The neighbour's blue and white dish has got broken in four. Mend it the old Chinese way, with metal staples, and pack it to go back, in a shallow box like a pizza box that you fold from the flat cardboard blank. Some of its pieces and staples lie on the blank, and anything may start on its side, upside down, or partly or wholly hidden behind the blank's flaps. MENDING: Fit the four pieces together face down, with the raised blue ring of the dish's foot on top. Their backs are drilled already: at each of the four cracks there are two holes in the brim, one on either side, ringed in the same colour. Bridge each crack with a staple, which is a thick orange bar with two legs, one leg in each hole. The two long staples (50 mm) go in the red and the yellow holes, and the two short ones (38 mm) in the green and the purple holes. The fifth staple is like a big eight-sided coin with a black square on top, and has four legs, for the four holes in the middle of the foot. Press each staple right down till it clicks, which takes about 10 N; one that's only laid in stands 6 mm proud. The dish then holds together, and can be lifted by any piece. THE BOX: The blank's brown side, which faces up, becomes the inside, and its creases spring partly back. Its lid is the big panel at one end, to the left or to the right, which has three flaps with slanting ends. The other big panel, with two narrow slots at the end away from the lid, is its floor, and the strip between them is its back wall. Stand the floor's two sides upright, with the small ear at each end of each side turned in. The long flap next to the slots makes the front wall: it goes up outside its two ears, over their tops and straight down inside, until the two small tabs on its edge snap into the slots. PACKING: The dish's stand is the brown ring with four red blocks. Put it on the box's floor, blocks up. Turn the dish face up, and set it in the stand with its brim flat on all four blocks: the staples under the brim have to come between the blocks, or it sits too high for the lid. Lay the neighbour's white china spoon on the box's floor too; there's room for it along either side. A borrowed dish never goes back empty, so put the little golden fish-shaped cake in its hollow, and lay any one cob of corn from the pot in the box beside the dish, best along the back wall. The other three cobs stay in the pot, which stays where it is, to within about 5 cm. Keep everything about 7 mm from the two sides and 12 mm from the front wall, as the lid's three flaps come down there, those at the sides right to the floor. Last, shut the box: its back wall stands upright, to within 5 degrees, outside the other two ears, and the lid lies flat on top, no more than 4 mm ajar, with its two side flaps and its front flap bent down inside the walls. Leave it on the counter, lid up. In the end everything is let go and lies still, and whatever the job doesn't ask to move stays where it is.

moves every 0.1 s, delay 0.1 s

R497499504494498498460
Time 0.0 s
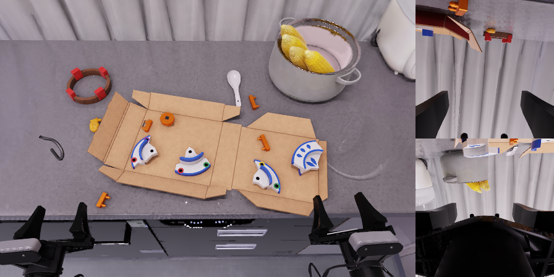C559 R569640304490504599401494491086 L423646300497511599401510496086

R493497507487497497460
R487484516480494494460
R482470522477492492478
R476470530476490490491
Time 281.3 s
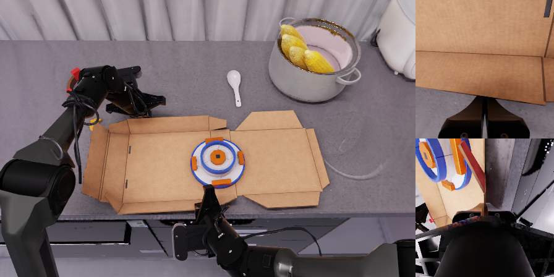C559 R495668307467569565504570428003 L458665374527593527404527504000

L500500493
L501502493
L501502492
L501503492
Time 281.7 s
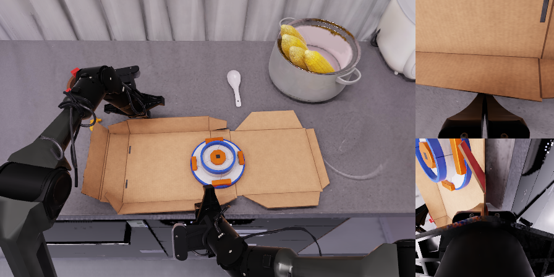C559 R495668307467569565504570428003 L458663372527592528404527504000

L502504493
L502505493
L502505494
L502505496
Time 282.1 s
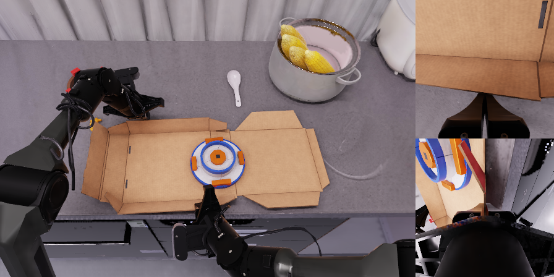C559 R495668307467569565504570428003 L458663371526592528404527504000

L502505497
L502505497
L502506497
L502505497
L502505497
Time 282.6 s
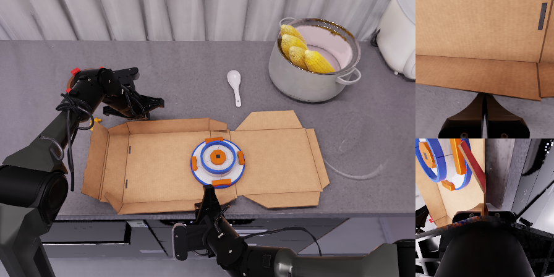C559 R495668307467569565504570428003 L458663371526592528404527504000

L502505497
L501505498
L501504499
L500502500
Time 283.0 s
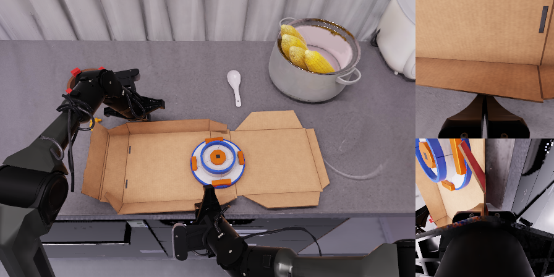C559 R495668307467569565504570428003 L459663370526592528404526504000

hold
hold
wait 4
R500501501500501500527
R500501501500501500527
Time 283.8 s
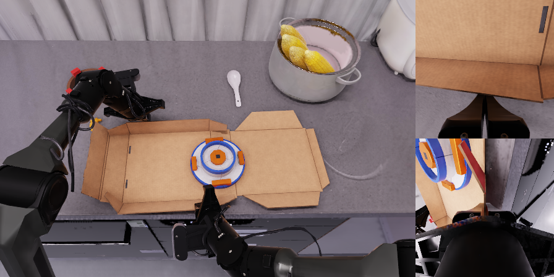C559 R495669307467570564505569428010 L459664370526592528404526504000

R500498502500501501518
R498490506502503503500
R498489506502503503500
R498489505502502503500
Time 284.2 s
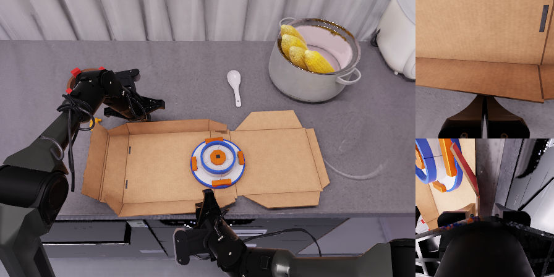C559 R496671306468571563508568427028 L459664370526592527404526504000

R498490505502502503500
R500492503501502502500
R501493502
R505486494
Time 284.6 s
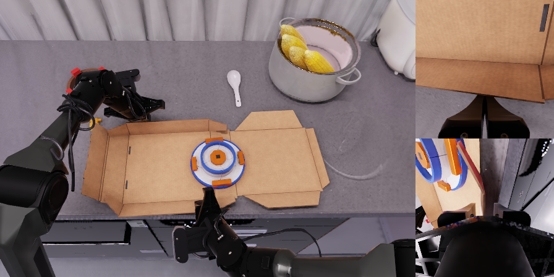C559 R495669306468570564505569427028 L459664370526592527404526504000

R509479486
R509461495500503504500
R507448506499505508500
R496436526495507510500
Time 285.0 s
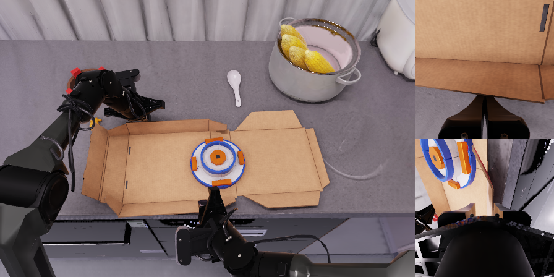C559 R497660305467568565500569427028 L459664370526592527404526504000

R488430540492508511500
R482447545488503507500
R479465544485497504500
R472487546484490503500
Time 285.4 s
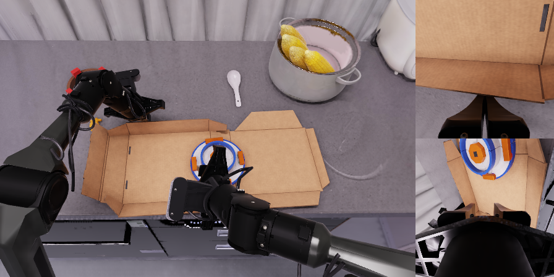C559 R495638319469573560484558420028 L459664370526592527404526504000

R467496549485486505500
R463502555488484509500
R462503558491483513500
R466504558495484515500
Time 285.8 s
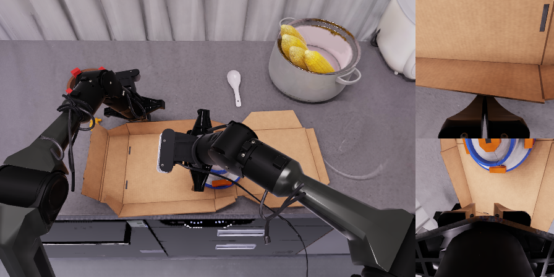C559 R488641333464583541494542410028 L459664370526592527404526504000

R470503557498486517500
R475501551500489517500
R479499547502492517500
R483499539502495515500
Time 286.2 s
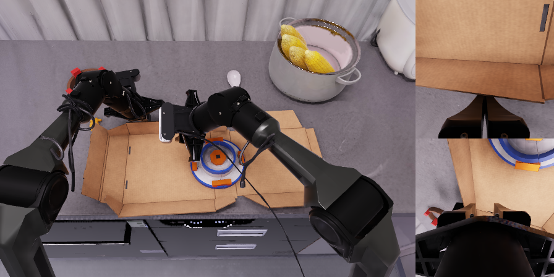C559 R482649349451583526506533406028 L459664370526592527404526504000

R485500533502497514500
R487498525502500512500
R489497519502501511500
R490491514502502510500
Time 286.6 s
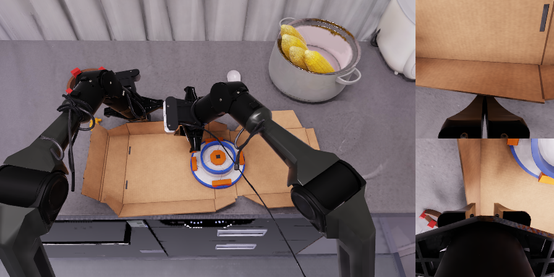C559 R480658357446582520510530405028 L459664370526592527404526504000

R491487511503503509500
R492481510504503509500
R492477509504504509500
R492476509504504510500
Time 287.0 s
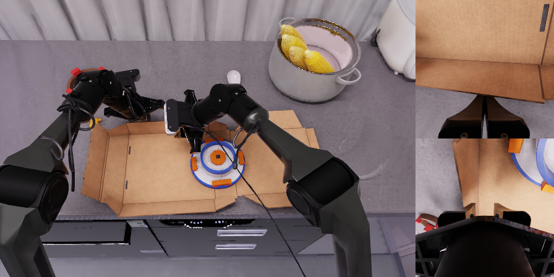C559 R480661358446582518511528405028 L459664370526592527404526504000

R492476509504504510500
R492476509504504509500
R492476509504504509500
R493478508504503508500
R495482506504502507500
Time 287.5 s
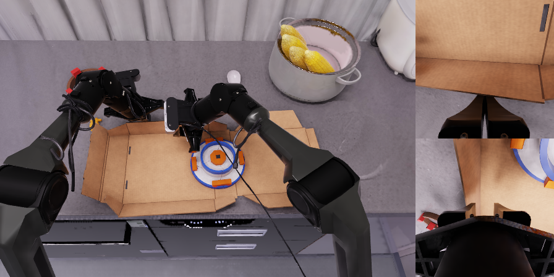C559 R479660359444580519508529405028 L459664370526592527404526504000

R497487504503501504500
R498494502
hold
hold
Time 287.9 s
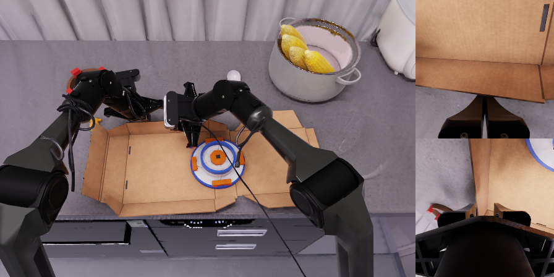C559 R478655360440577523506532406028 L459664370526592527404526504000

hold
R500501499500500500540
R500501499500500500540
R500501500500500500540
R500501499499500500524
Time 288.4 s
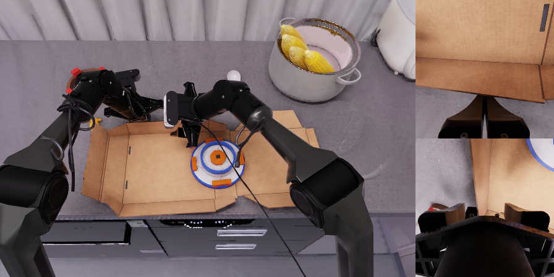C559 R478655360440577523505533406073 L459664370526592527404526504000

R500501499499500500511
hold
hold
hold
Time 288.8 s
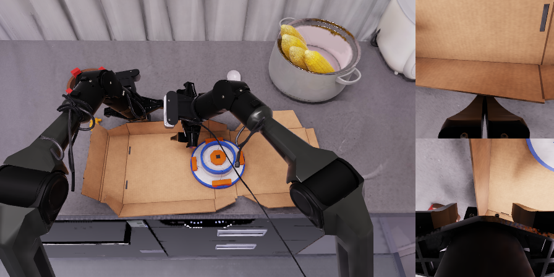C559 R478655360440577523505532405084 L459664370526592527404526504000

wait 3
R498507499
R496512499
R494519499
R491525499
R489528498
R488527496
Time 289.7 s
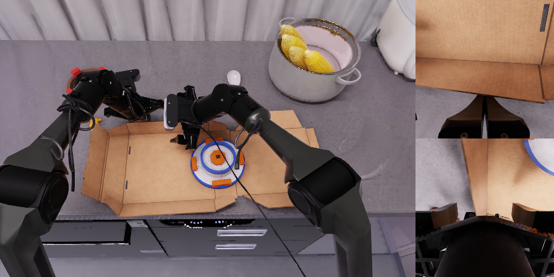C559 R477661361440577523504531405084 L459664370526592527404526504000

R490523491
R493519488
R497517489501498498500
R500515490501497497500
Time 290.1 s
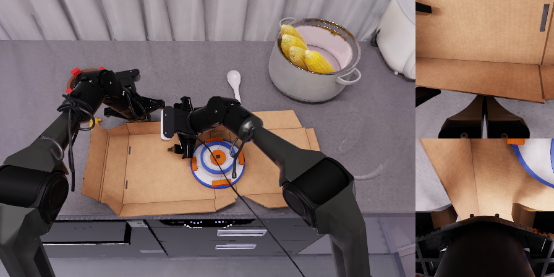C559 R475668358440577522504530405084 L459664370526593527404526504000

R501513492501496496500
R503517491500495495500
R504522490498495494500
R505526489498494493500
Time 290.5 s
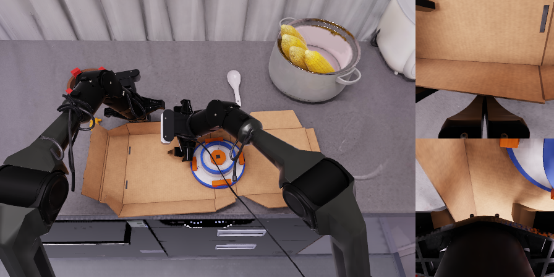C559 R475669357440577522504531405084 L459664370526593527404526504000

R507531487497494491500
R508535486497493490500
R508535486496493491500
R509537485496493490500
R509540484496492489500
R510543484496492488500
R510544483495492488500
R511546483495492488500
R511549482494491487500
R511549482494491487500
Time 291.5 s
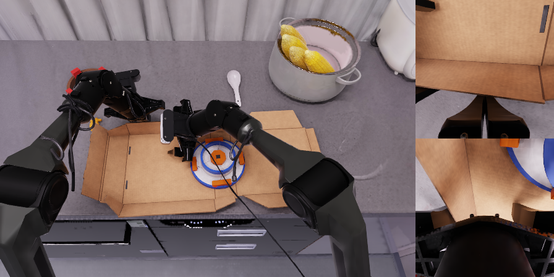C559 R475669357441577523505531405084 L459664370526593527404526504000

R511548482494491488500
R512548483495492488500
R512548483495492488500
R512548483494492488500
R512549482494492488500
R512548482494492488500
R512548482494492488500
R512548482494492488500
R512549482494492488500 L496497504
R512549482494492488500 L491494507502500500500
R512548482494492488500 L484496507501500501500
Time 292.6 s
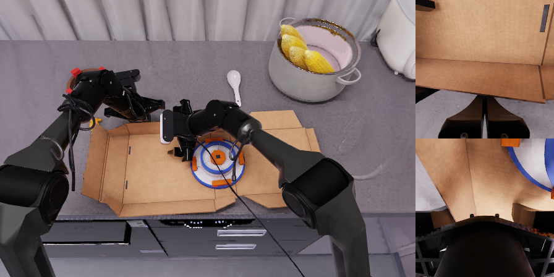C559 R474669357441578522505532405084 L458664370527593527404527504000

R512549482494492488500 L478499505
R512549482494492488500 L471502502501499506500
R512548482494492488500 L467503499501498510500
R512548482494492488500 L463504497502498513500
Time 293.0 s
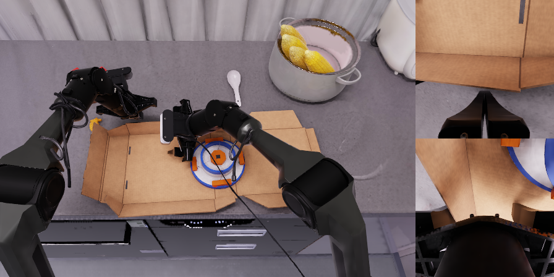C559 R474669357441578522505532405084 L450665371522594527403523502000

R512549482494492488500 L460501497504497514500
R512548482494492488500 L460498498505497515500
R512549482494492488500 L459497498506497515500
R512549482494492488500 L470497494504498512500
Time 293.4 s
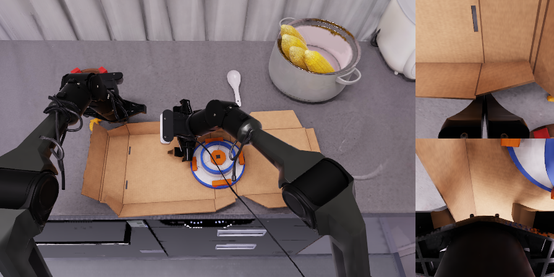C559 R474669357441578522505532405084 L440667369508595529400508501000

R512548482494492488500 L481497492504499509500
R512548482494492488500 L490495490503499506500
R512548482494492488500 L495494488503500504500
R512549482494492488500 L499494485503501503500
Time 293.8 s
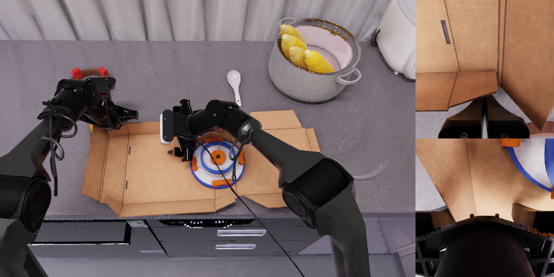C559 R474669357441578522505532405084 L435667365502595530400503499000

R512548482494492488500 L501496483502501502500
R512548482494492488500 L503496484502501502500
R512548482494492488500 L504497487
R512549482494492488500 L505498490502501502500
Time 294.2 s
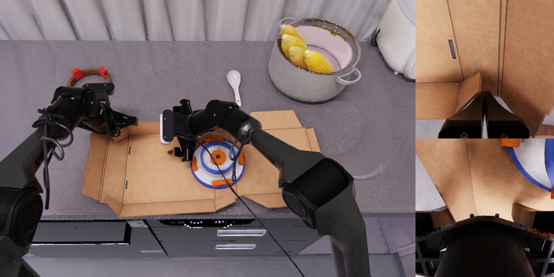C559 R474669357441578522505532405084 L436666360502595531400503499000

R512548482494492488500 L505499493502501502500
R512548482494492488500 L505499495501501502500
R512549482494492488500 L506499496501501503500
R512549482494492488500 L506499496501501503500
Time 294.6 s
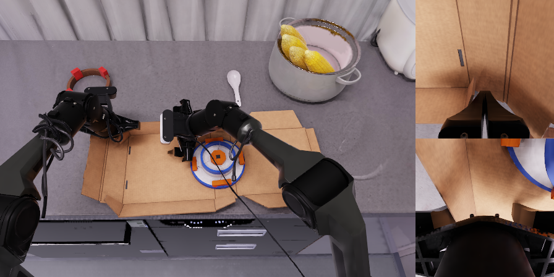C559 R474669357441578522505532405084 L438665358502595531400503499000

R512549482494492488500 L504499496501501503500
R512548482494492488500 L502499497
R512548482494492488500
R512548482494492488500
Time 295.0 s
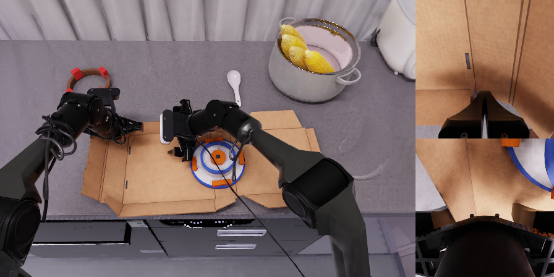C559 R474669357441578522505532405084 L440665356502595531400502498000

R512549482494492488500
R512548482494492488500
R512548482494492488500
R512549482494492488500
